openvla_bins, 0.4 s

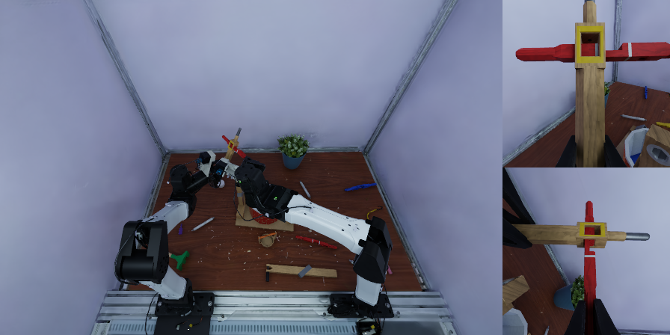R -14 -24 735, -14 -60 79, 37 -77 -52, 11. L -101 -15 823, 77 -52 37, 63 63 -44, 24. Camera 895, -3 -64 -77

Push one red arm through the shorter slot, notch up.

123 123 132 128 128 128 24 127 128 129 128 128 126 0
